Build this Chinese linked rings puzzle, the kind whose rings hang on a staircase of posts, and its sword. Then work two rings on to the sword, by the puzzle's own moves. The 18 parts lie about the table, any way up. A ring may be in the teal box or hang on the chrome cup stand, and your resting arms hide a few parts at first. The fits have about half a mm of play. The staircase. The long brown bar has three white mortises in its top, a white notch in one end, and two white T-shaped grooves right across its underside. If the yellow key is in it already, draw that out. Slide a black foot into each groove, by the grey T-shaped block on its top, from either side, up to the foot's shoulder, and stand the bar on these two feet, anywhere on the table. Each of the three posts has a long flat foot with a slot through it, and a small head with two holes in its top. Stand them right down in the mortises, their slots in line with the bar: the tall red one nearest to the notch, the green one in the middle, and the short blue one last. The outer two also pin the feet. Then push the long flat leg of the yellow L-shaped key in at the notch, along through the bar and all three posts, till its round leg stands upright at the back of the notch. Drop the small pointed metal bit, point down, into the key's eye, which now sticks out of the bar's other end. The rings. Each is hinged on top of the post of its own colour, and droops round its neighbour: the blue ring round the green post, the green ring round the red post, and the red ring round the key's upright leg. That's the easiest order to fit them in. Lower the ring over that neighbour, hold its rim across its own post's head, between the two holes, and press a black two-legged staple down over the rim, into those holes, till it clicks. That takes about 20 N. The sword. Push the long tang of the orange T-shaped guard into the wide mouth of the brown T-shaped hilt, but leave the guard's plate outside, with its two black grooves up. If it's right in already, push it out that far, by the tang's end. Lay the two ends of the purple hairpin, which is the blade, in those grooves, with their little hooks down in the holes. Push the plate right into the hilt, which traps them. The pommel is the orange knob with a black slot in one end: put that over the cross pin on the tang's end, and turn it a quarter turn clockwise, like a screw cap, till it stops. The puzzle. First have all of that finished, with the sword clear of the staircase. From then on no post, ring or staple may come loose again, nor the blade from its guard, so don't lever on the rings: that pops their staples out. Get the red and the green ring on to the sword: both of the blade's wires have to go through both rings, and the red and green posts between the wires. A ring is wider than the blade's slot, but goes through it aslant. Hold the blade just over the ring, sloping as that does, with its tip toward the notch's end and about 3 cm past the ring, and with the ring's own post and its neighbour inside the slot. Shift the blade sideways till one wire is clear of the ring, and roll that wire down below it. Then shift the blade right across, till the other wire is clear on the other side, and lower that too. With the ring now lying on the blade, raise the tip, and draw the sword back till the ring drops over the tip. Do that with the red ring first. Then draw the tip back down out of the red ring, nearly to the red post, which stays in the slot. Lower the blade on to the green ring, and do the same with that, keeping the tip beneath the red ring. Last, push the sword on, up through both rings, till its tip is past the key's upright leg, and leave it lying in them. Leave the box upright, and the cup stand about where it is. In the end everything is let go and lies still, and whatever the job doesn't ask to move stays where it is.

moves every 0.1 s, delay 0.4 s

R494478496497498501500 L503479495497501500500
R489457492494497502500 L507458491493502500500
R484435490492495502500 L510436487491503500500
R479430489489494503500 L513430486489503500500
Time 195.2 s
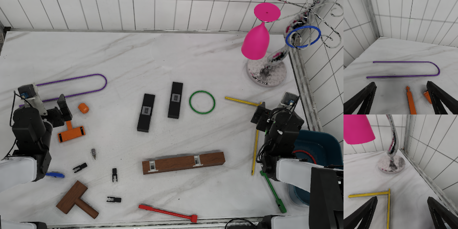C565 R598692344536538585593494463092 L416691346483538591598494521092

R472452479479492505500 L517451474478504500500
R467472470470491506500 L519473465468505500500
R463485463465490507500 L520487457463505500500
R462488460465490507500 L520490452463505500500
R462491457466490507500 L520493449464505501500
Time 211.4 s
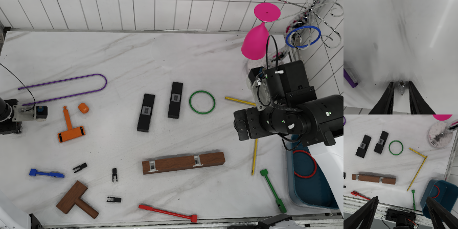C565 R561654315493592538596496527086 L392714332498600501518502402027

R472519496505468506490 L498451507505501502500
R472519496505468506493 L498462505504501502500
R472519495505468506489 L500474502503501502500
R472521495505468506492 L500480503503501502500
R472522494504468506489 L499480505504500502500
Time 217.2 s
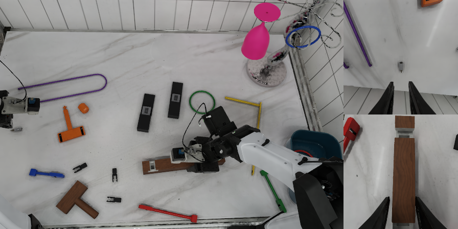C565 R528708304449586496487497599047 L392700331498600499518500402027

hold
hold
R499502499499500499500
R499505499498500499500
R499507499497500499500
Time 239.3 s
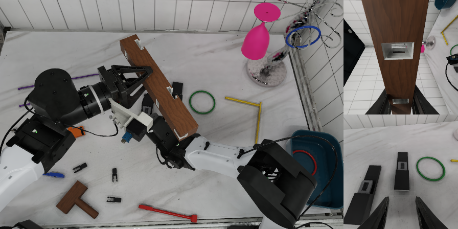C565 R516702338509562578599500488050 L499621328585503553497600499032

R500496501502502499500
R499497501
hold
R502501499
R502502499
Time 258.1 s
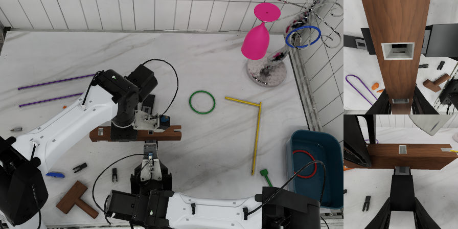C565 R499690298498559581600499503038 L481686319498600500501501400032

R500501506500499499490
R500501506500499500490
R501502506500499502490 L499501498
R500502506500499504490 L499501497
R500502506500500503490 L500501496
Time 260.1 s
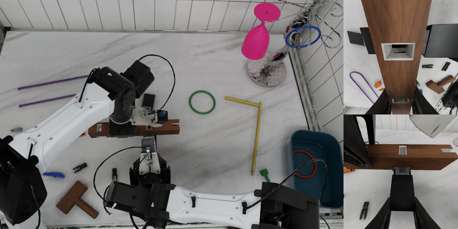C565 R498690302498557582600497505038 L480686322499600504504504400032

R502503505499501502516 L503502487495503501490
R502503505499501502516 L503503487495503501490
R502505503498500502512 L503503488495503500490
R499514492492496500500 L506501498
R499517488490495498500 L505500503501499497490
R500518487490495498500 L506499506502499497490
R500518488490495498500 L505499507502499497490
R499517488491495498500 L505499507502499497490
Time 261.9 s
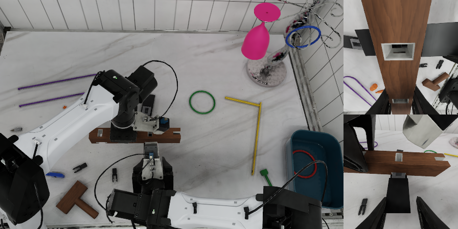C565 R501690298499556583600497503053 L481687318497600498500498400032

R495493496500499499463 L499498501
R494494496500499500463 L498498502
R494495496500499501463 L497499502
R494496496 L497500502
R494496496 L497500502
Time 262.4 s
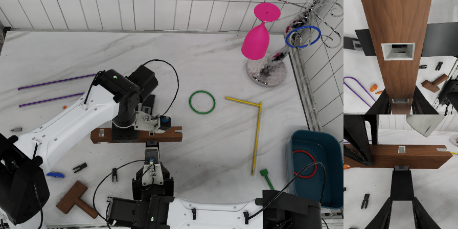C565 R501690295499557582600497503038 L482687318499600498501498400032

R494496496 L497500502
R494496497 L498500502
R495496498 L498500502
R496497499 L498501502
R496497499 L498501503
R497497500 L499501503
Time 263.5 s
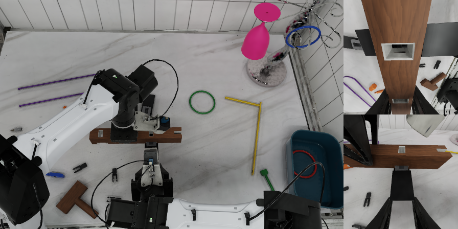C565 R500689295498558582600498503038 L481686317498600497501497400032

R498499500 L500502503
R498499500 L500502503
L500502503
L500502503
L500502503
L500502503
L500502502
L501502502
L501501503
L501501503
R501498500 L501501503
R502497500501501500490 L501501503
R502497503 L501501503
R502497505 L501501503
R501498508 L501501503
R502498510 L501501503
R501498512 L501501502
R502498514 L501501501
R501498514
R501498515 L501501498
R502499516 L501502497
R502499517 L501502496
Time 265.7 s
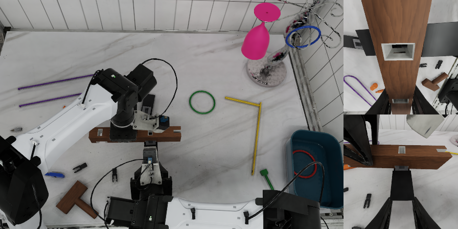C565 R500689296498557582600498504038 L481686318498600498501498400032

R502499515 L501501495
R501499513500502503490 L500502493
R501499511500502503490 L500501492497501501490
R501499511500502504490 L500502492497501501490
R501499511499502504490 L501501492497501500490
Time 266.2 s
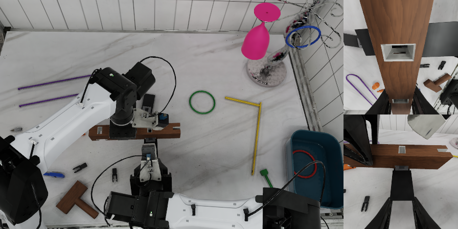C565 R500689298499557582600495505038 L481686320499600501502501400032

R501499511499503504490 L501501492497501500490
R501499508499502504490 L502501492497502500490
R501498507500502504490 L502501491496502499490
R501498505500502504490 L502501491496501499490
R500497504500502504490 L502502490495501499490
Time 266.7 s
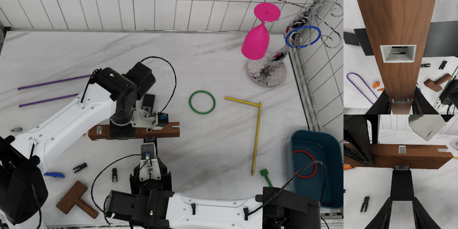C565 R499689298498557582600495506038 L480686321497600502503502400032

R500497503500502504490 L502501490495501499490
R501497503500502503490 L502502490495501499490
R501497503500502503490 L502502490495501499490
R501497506500502503490 L502501490495501499490
R501497508500502503490 L501502490495501499490
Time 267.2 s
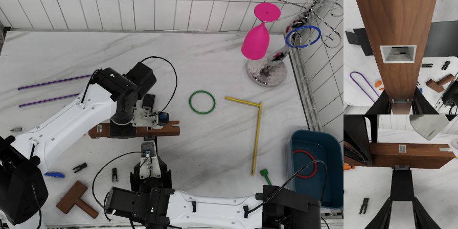C565 R499689299498557582600495506038 L480686322497600504503504400032

R501496511501502503490 L501502489495501498490
R501496512501502503490 L502502488494501498490
R500495513501502503490 L501502487493501499490
R499494514501502504490 L500501485492501499490
R499494512502502504490 L500501483491501499490
R499493510502502504490 L500502482491501499490
R499493508503502504490 L500502480490501499490
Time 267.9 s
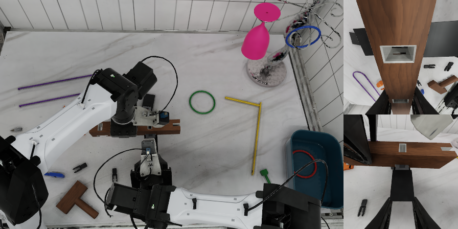C565 R500690301499558581600494506038 L481686323497600507502507400032

R499493508503502504490 L500502479490501499490
R499493507503502504490 L500502479489501499490
R499493507503502504490 L500502479489501499490
R499493507503502504490 L500502479489501498490
R499492507503502504490 L500502479489501498490
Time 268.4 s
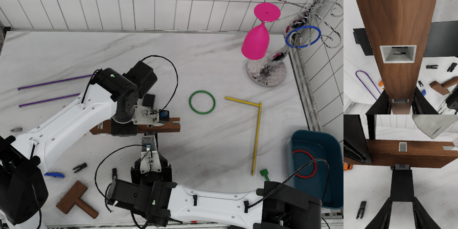C565 R500690302498559581600494506038 L481686325496600509503509400032

R499492510503502504490 L500502479489501498490
R499492512502503504490 L500502479489501498490
R499492512502503504490 L500502478489501498490
R499492510502503504490 L500502477489502499490
R498492509503502504490 L500502476488502499490
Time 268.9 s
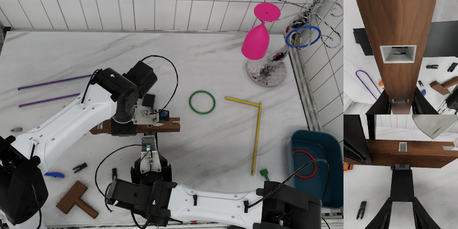C565 R499690303498559581600495506038 L480686325496599509503509400032

R498492509503502505490 L499502476488502499490
R498492509503503505490 L499502476488502499490
R498492509503503504490 L499502476488502499490
R498492508502503504490 L500502475488502499490
R498492508502503504490 L500502476488502499490
R498492503501503504490 L500502476488502499490
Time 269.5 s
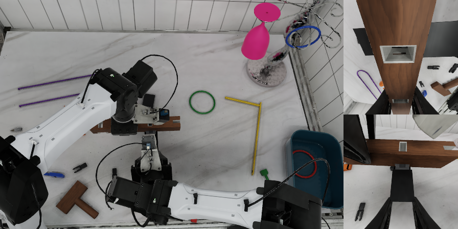C565 R500690303498559581600494506038 L481686325497599510503510401032

R498492498499502503490 L500502475488502499490
R499493493497502502490 L499502476488502499490
R499493489496502502490 L499502476488502499490
R499494486495502501490 L499502477488501499490
R499494486495502501490 L499502479490501499490
R500495487495502501490 L499501482491501499490
R501496488495502500490 L499501485492501499490
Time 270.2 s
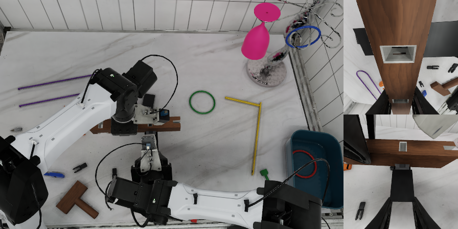C565 R500690303499560580600494506038 L481686325497600509503509400032

R501497488496502500490 L500501488494501499490
R502497488496502499490 L500500491495500499490
R502498490497502499490 L501500493497500499490
R502498493 L500500496
R502499495
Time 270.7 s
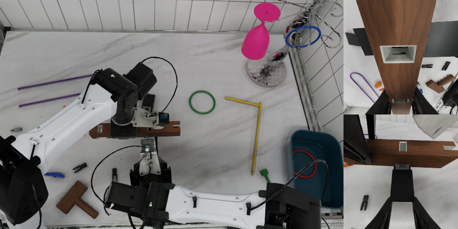C565 R499689299500564577600494506038 L481686321497600503502504400032

R502499497
R502499498
R501499498
L499499502
L499499503
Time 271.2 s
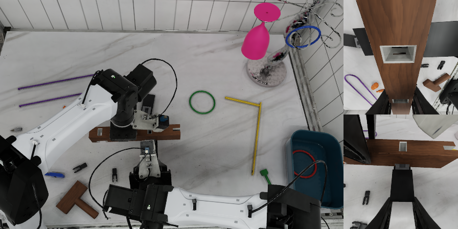C565 R500689297500567574600493506038 L481687319498600500502500400032

L498499504
L498499504
L499499504
L499499505
L499499505
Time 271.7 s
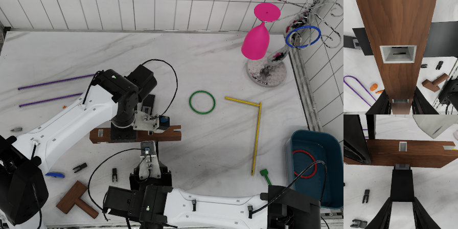C565 R500688296501568574600493505038 L481687318498600498501498400032

L499498505
L499498505
L499499504
L499499504
L499499504
L500499504
L500499503
L500499503
L500499503
L500500502
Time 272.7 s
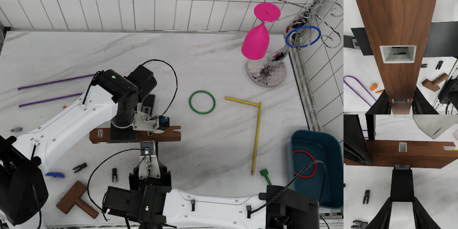C565 R500688296501567574600493504038 L481687318498600499501499400032

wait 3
R501500500500500500516
R501500500500500500516
R501500500499500500515
R501507495494499500500 L503498500
R501510493492498500500 L505497500
R501510492492498500500 L505497500
R501510492492498500500 L505497500
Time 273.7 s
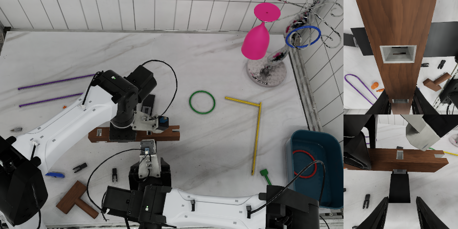C565 R500686298502562578600493503052 L480687319496600500501500400032

R501509493493498499500 L504497500
R502508490494499499500 L504497500
R502506487496499499500 L504497501
R502504486 L503497501
R502502486 L502498501
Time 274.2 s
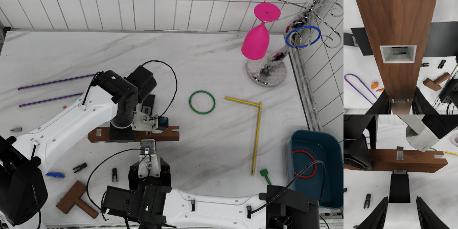C565 R499687297501563577600494503052 L480687319496600500501500400032

R503501490
R503500491503501502500
R503500491507501505500
R503500491509501506500
R502497497513502509500
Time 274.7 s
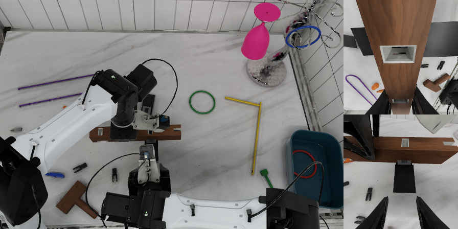C565 R499688293500566575600494505052 L481686319498600500501500400032

R499494502517503513500
R499492504520503516500
R497490504522503517500
R496489505517502514460
R495488505513502510460
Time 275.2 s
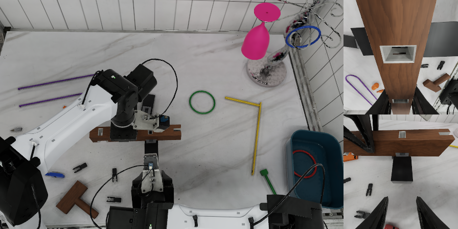C565 R501690289497563578600498505052 L481686319498600500501500400032

R496489505508502507465
R497491503506502504486
R500494502505501502500
R500495502505501502500
R500497501504501501500
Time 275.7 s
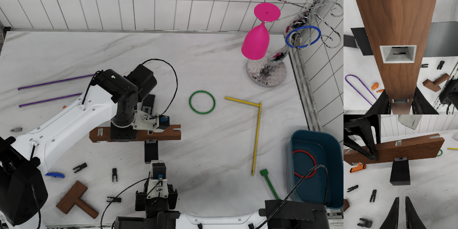C565 R501690290490549587599511505008 L481686319498600500501500400032

hold
hold
hold
hold
R500502500
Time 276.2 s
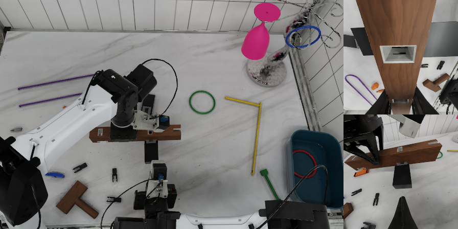C565 R500688290489544589599515505000 L481686319498600500501500400032

R500502500
R500502500
R500502500
R500502500
R500502500
R500502500
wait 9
R501501505
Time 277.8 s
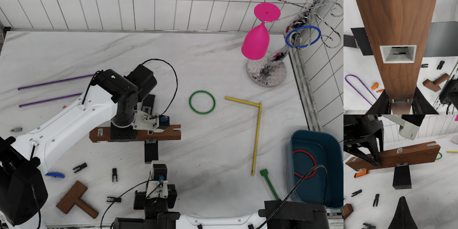C565 R500687290490543589599515504000 L481686319498600500501500400032

R501501511499499500500
R500502514
R500501516
R498498513
R496496511499498502500
R497495509499498502500
R497494510499499503500
R498494510499499503500
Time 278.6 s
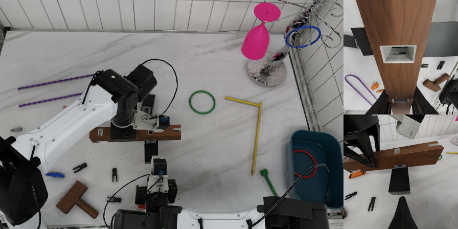C565 R501689294491544589599512504000 L481686319498600500501500400032

R498494511500499503500
R499494508500499503500
R499494505500499504500
R499494504500500504500 L500500498
R499493504500500504500 L500500498
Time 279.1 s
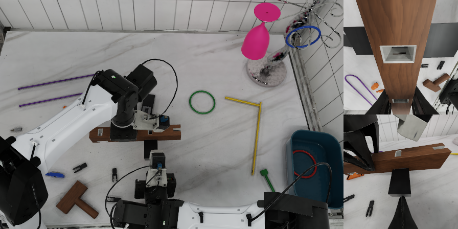C565 R500690298491545589599511505000 L481686319498600500502500400032

R499493503500500504500 L500500498
R499493503500500504500 L500500498
R499493503500500504500 L500500497
R499493503501501504500 L499500497
R499494502501501503500 L499501497
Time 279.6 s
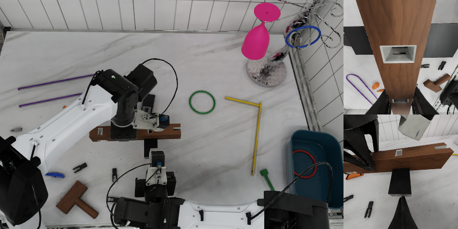C565 R500690298490545589599510506000 L481686320498600501502501400032

R500495502 L499501497
R500496502 L500501497
R500497501 L500501497
R500497501 L500501497
R500497501 L500501497
